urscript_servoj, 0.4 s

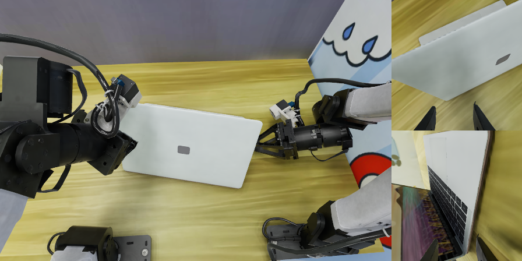R joints -16 104 41 -49 -60 -21, 224 -142 48, 8 89 -45, -9 -45 -89, 39. L joints -5 50 50 -63 17 29, 198 163 179, 42 -33 -85, -62 -78 0, 39. Camera 7 48 590, 44 -6 -90, -7 -100 3
servoj([-0.2827, 1.8069, 0.7141, -0.8555, -1.0533, -0.3667]) # right
rq_move(146) # right
servoj([-0.0939, 0.8770, 0.8722, -1.0928, 0.2953, 0.5033]) # left
rq_move(147) # left

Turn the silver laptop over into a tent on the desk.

servoj([-0.3020, 1.7293, 0.5937, -0.7607, -1.0860, -0.2870]) # right
rq_move(144) # right
servoj([0.2456, 1.0932, 0.9249, -1.1853, 0.4810, 0.6257]) # left
rq_move(144) # left
